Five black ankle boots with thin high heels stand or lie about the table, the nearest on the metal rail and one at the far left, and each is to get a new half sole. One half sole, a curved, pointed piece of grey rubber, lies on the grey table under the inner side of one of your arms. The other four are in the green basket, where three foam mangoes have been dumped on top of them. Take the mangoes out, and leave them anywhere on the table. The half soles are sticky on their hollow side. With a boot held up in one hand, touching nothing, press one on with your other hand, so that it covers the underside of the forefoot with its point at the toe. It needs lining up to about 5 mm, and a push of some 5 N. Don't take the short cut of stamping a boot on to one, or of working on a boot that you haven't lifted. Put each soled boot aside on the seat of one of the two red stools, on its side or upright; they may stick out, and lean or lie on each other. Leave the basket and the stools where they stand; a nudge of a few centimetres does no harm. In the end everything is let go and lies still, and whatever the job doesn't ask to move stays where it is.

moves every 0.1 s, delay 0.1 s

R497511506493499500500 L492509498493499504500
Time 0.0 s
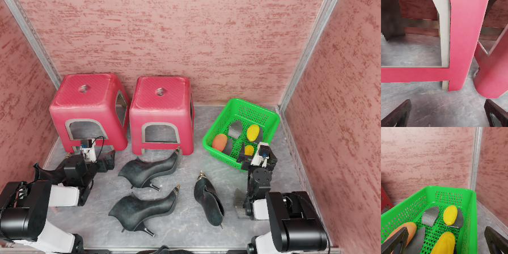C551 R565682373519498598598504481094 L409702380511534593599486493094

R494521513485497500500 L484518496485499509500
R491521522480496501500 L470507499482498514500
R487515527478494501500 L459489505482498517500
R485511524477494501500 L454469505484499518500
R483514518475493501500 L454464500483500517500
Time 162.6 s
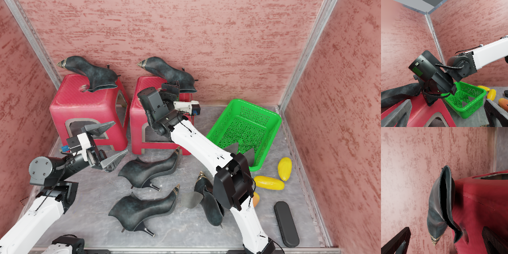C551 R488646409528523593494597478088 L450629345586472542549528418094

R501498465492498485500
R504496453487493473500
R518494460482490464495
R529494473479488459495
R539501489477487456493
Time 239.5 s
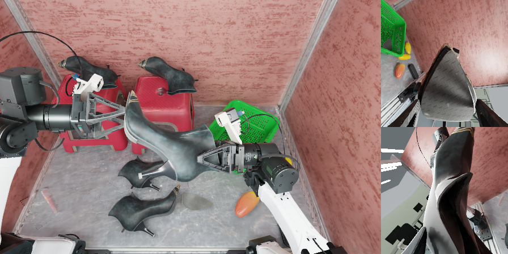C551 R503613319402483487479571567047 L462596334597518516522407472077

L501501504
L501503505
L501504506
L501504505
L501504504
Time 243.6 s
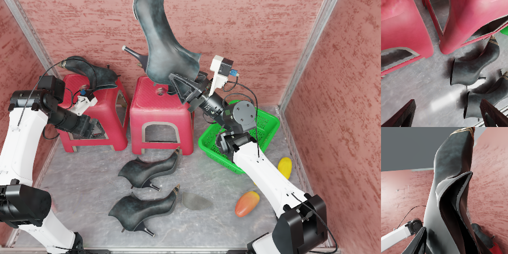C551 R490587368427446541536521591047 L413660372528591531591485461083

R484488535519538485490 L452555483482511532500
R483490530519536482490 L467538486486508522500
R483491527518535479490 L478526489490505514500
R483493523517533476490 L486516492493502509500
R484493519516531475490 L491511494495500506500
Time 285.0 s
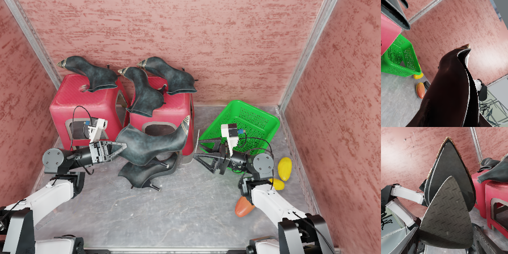C551 R504644345404481521513537592065 L451647350597488522501415447044

hold
hold
hold
hold
hold
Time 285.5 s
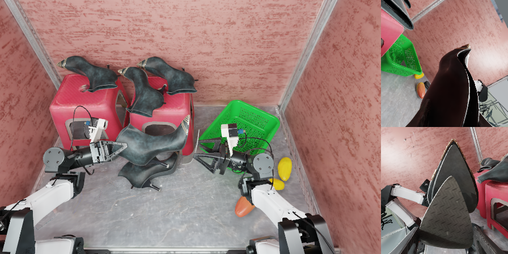C551 R504644345404481521513537592065 L451648350597488522502414448044

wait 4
R500498500502499499500
R500496500504498499500
R501494502506497499500
R501492504507496498500
R501488505509496498500
R500486502509497499500
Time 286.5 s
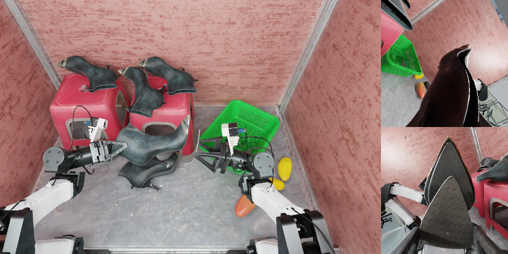C551 R505645347404482520512536593065 L451647350597488522502415448044

R499487502508497499500
R500489504507497499500
R500489507507497499500
R501489507507497499500
R499491506505498499500
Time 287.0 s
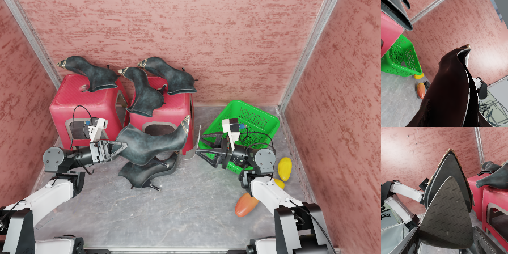C551 R506642349403482517511530595065 L451647350597488522502415448044

R497492506504499499500
R495493507
R495495510501501500500
R495497510
R493497509
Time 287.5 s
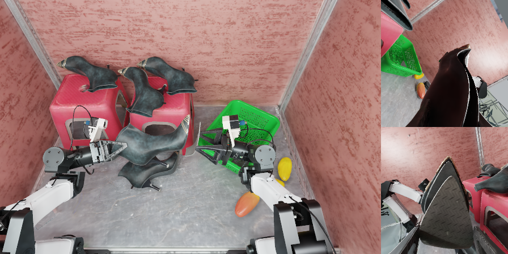C551 R506641351403483517511527596065 L451647350597488522502415448044

R490495508
R488493507
R488493507
R489493507
R488493506
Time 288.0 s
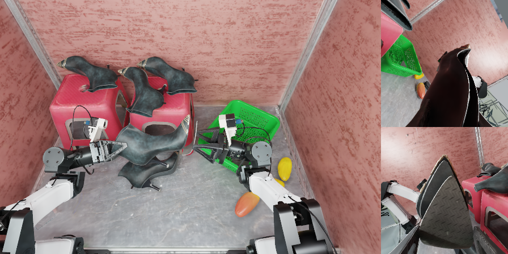C551 R503641352403483517511528595065 L451647350597488522502415448044

R488492506
R488492505
R489492504503499499500
R488494501502497498500
R486496499502494497500
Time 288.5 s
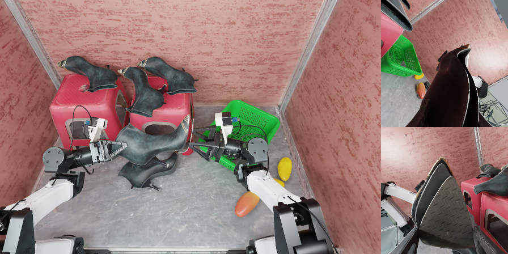C551 R500640353403483517512527595065 L451647350597488523502415448044

R487498498501494497500
R486500498500493495500
R484502499499492494500
R484503499499491494500
R483505498498490494500 L502501498
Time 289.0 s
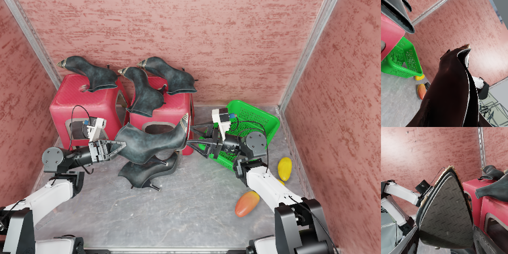C551 R498637354402485515511524596065 L450647351596488524502415448044

R483505498498490494500 L502501498
R483506498498490494500 L502501498
R482507497498489493500 L502502497
R480507496499489493500 L503502496
R480507494499489493500 L504502496501503500490
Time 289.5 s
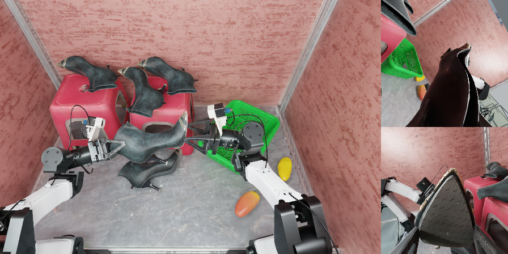C551 R496636356401490510507524597065 L449647352596487526503414448044

R500500500500500500500 L505502495501504501490
R500500500500500500500 L506502494501504501490
L506503494500504501490
R498501501 L505503495500504501490
R497502501 L504503495500504501490
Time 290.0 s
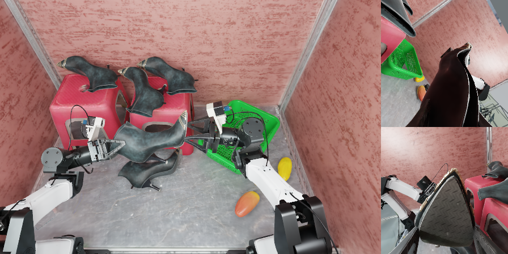C551 R497636355401491509506522597065 L449646352596487526502415448044

R497502501 L503503496500503501490
R496502501 L502502496
R496502501 L502502496
R496502501 L502502496
R497502500 L502502496
R497502499 L502502496
R498503498 L502502496
R499503498 L502502496
R500504497 L501502497
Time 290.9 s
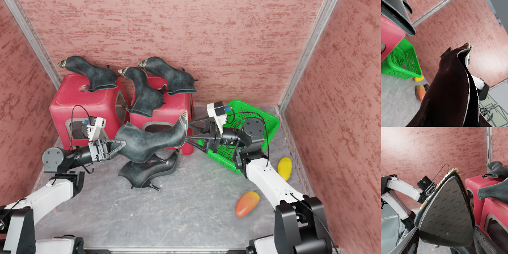C551 R497636355401491509506522597065 L450647351596487525501414448044

R501504497 L501502497
R501505497 L500502497
R502505497 L500501498
R501505497
R501504497
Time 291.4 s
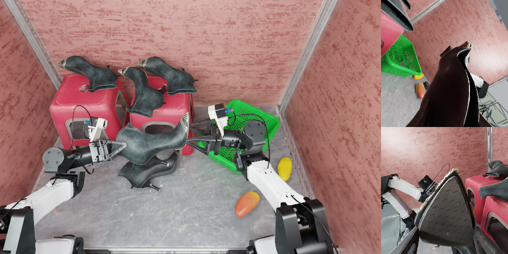C551 R498637354401491508506522597065 L451647350597488522501414448044

R501504498 L498500502
R501504499 L498499503
R501503500 L498499503
R500503501 L498499503
R500503501 L498500503
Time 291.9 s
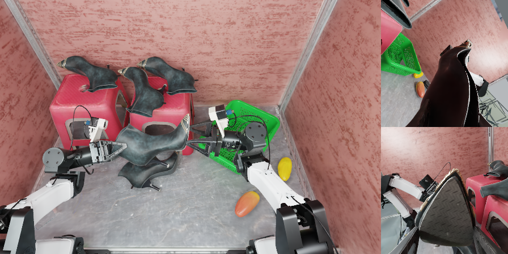C551 R498637353401491508506522597065 L451647350597488521501415448044

R500503501 L498500503
R500503501 L498500503
R500503501 L498500503
R500503501 L498500503
R500503501 L499500502
R500502501 L499499502
R500502501 L499499502
R500502501 L499499502
R500502501 L499499502
R500502501 L499499502
R500502501 L499499502
R500502501
R500502501
R500502501
R500502501
R500502501
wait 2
R500501500500500500518
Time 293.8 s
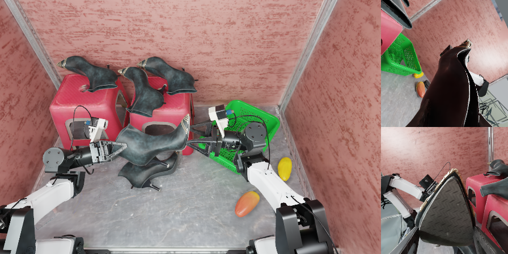C551 R498637353401491508506523597065 L451648350597488521501415448044

R500501500500500500518
R500499499500500500511
R499492497503499501500
R499490496505499501500 L501502498
R499490496505499501500 L501502498
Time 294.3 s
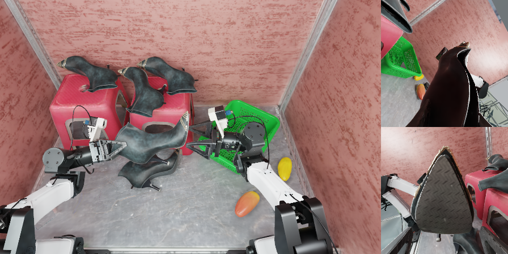C551 R498640354401492509506528596082 L451647351596487523501415447044

R499490496505499501500 L501502498
R500491496505500501500 L500502498
R502491495504499501508 L500502498
R505491494504498501508 L501502498
R507493495503499500509 L501502498
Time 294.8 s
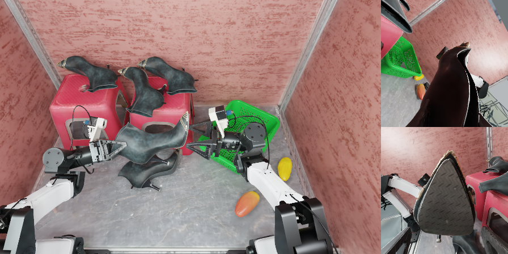C551 R498639353401491508505525597090 L451647350597487523501415447044

R510496497502500500505 L501502499
R509499499 L500502500
R507501500
R504502500
R502504500
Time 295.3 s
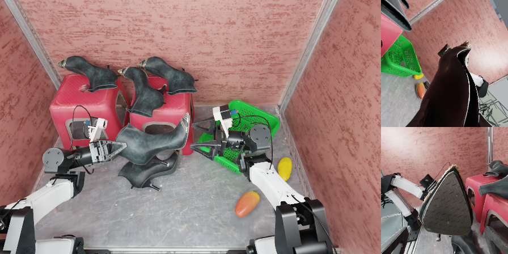C551 R501637353401491507505522597093 L451647350597488522501415447044

R501505501
R501506502497501500500
R501506502497501500500
R501506502497501500500
R501505502
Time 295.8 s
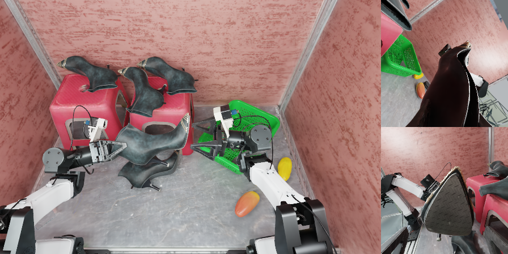C551 R501637352401491507505522598093 L451647350597488522501415448044

R500503501
R500502501
hold
hold
hold
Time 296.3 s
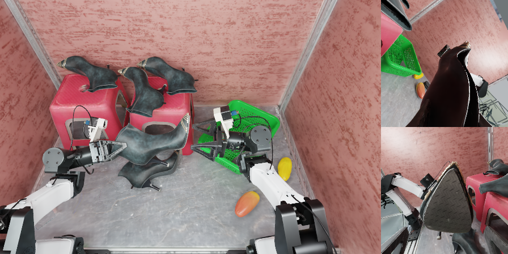C551 R502638352401491507505523597093 L451647350597488522501415448044

hold
R506497496501499500500
R512494491502497500500
R520495491501498500500 L499491510495496496490
R523497492499498500500 L497482520489492492490
R524500523485504504500 L494463534485487487490
R524502554471510509500 L491446545484483483490
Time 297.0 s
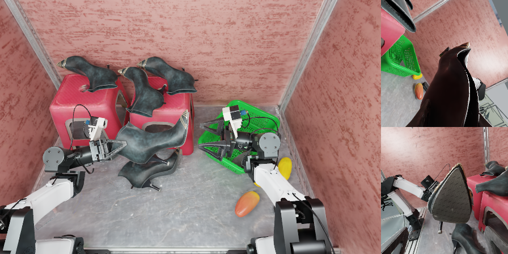C551 R508637353401489510507526596093 L450646352596487525500411454044

R522497579465516512500 L487436551485479480490
R522488592466521514500 L483437554484477478490
R522489596468526513500 L476443556481474477490
R525498599467528511500 L472446558480473477490
R528514596465530508495 L465452560480471477490
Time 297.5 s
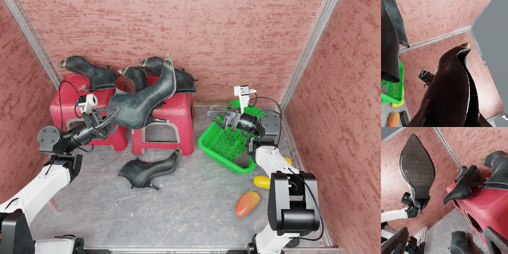C551 R517636383408485536520561576093 L446624370582474550488405470044

R530525593465531504495 L460457560480469477490
R532536582466531499493 L455465555481468478490
R533543573467530495493 L452469551481467479490
R535551559467529490493 L449475543483467481490
R536557548467527487493 L447477537485466483490
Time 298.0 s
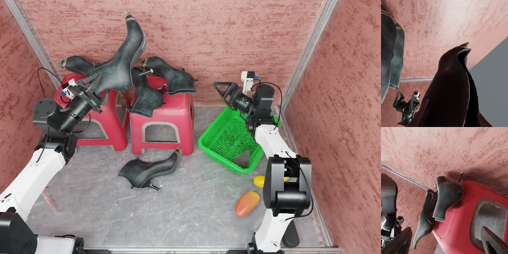C551 R529646417432507573540587529082 L430610393545477586471405490044

R537561532466525483493 L444482529486466485490
R538564521465522480493 L442485523487465487490
R538565505464519477493 L442489515488465489490
R539565493463516475493 L442491509489465491490
R539564476461513473493 L441495502490465493490
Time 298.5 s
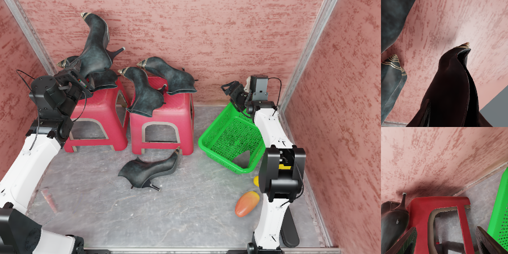C551 R542666427461552576560577478069 L410611404500497600460408497044

R540561465460510472493 L440497497491464494490
R540556450458506471493 L441501492492464497490
R540551440457503470493 L442504489493465498490
R540543430456499470493 L452511491496471500490
R539535424454497470493 L460516495499477501490
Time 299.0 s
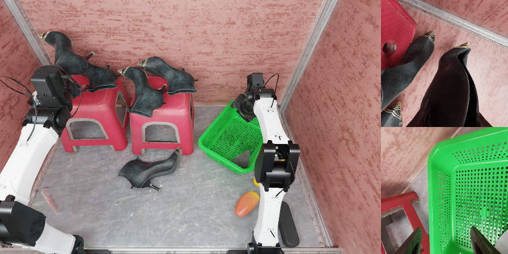C551 R555682415490587549574540445058 L391618403461515591460408498044

R536529427457494473493 L475517499501487501490
R533526432460493476493 L487521503502494500490
R521535454472494484493 L495513505504498500490
R511543479485495491495 L499503505506500500490
R504547489491496496500 L499489505509500500490
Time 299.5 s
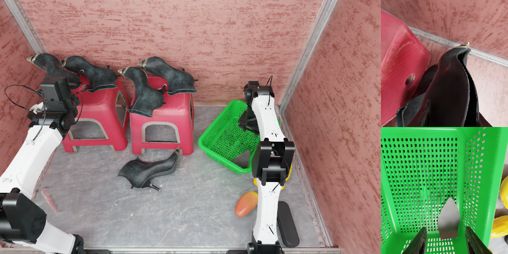C551 R566693394515599507580492441045 L384632401447524581462408503044

R500542493495497499500 L499482504511500500490
R499525497499497500500 L499479504511500499490
R498514498500498500500 L499480504511500499490
R498502500 L500480504510501500490
R498496502 L500481504510501500490
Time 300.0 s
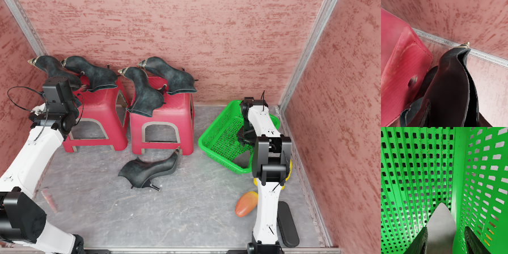C551 R567710389517598497581484443044 L383633401447524581462408502044

R499493502 L500482503509501500490
R498493501 L500485502507501500490
R498493500 L500488501505501500490
R498493499 L500492501503501500490
R499493499 L501495500
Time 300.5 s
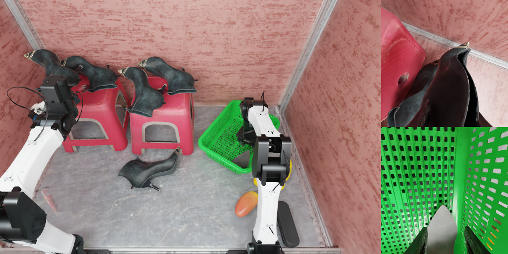C551 R568710389517598498581485443044 L383630402447518583461408495044

R499493499 L501497500
R499494499 L501498500
R499497499 L501498499
L500498499
R499501499 L500498499
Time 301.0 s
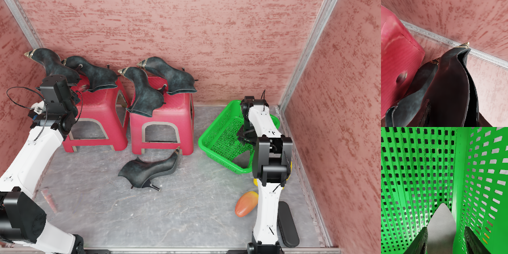C551 R568708390517598500581485444044 L383629403448517583461408495044

L500498499
L500498499
L500498499
L500498499
L500498499
L500498499
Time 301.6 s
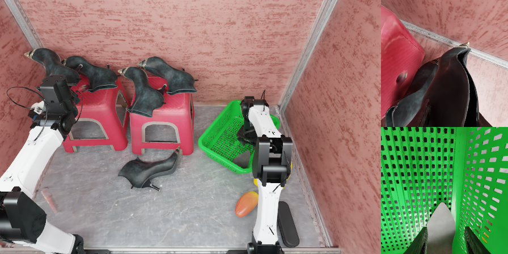C551 R568708389517598499581485444044 L383629403448518583461408495044

L500498499
L500498499
hold
L500498499
L500498499
L500498499
L500498499
R499504503501500500500 L499499499502500500490
R499507506503501500500 L499501499503500500490
R499513506503501501500 L497509498504500500490
R499519506504501501500 L496518499504500500490
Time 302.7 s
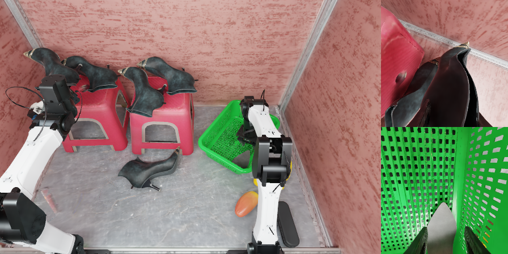C551 R567708390517598501582486444044 L383628402448516584461408493044

R499524502 L496530500
R499524501 L498534503
R499521502502502501500 L501535504
R499520503502502501500 L501532504501501500490
R499520502 L501528503
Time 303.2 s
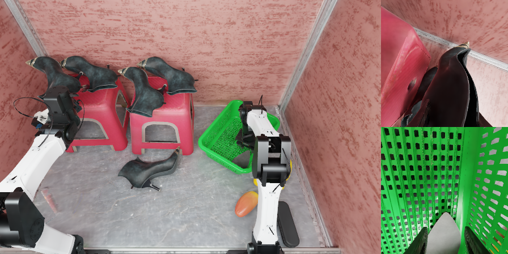C551 R567715390517598501582486444044 L382638401447517583462408494044

R499522499 L501526503501501500490
R499520497499501501500 L501523502500501500490
R499517497 L501521502
R499513498 L501517502499500500514
R499513497 L501514503499500500508
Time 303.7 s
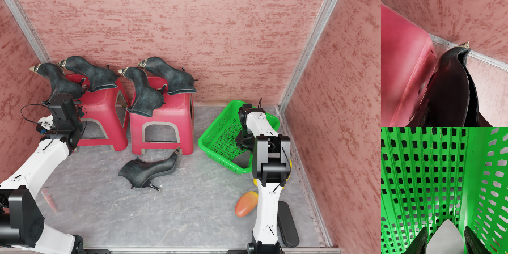C551 R567718390518598502581487444044 L382645401447516583462408494044

R499512497 L501513503499500500506
R499511497 L501519502496501500500
R499511497 L501524501493501500500
R499511497 L501527501492501500500
R499510497 L501528501491501500500
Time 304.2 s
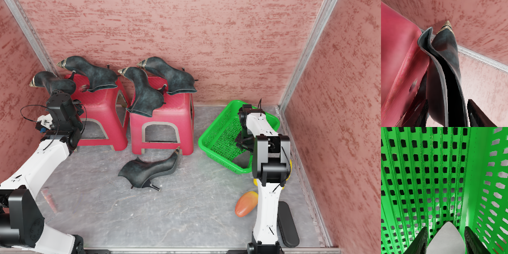C551 R567720389517598501581487444044 L382641401447511584462408487050

R499507499 L502531500487501501508
R500505499 L503532500483502503508
R500504499 L503531499479503505523
R500504499 L504528499476504507519
R500504499 L505523500475504507522
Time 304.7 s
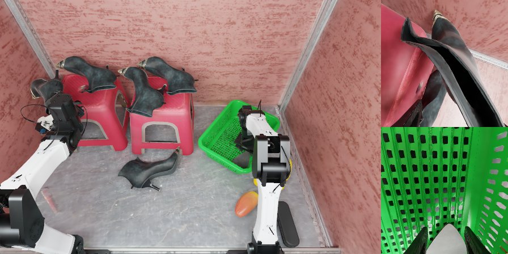C551 R567721389517599501581487443044 L382644401447516583465407495071

R500504498 L505516500476505508513
R500503498 L506514501476505508507
R500503498 L506518502476505508500
R500503498 L506522502475505508500
R500503498 L506524501474505507500
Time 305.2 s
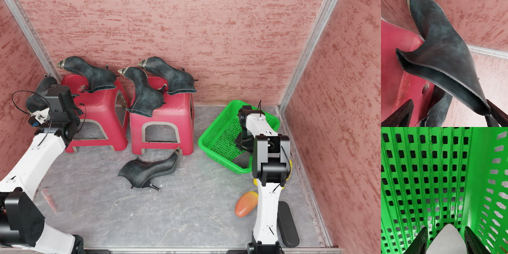C551 R567721389517599501581487443044 L382641400448525581473404512089

R500503499 L508520496479503505500
R500503499 L511515491485502503500
R500503499 L516516484489501502500
R500503499 L518514476491501501500
R500503499 L518513470492500501500
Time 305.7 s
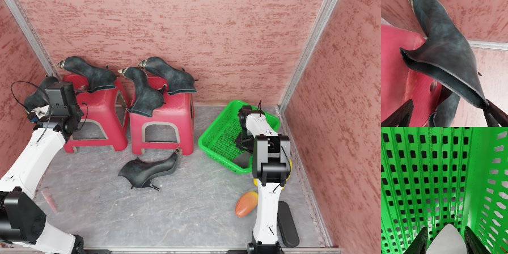C551 R567721389517599501581487443044 L385641399449532580479405524089

R500503499 L517515468492499500500
R500503499 L513514473493498500500
R500503499 L511514477494498500500
R500503499 L507513483495499500500
R500503499 L505512487495499500500
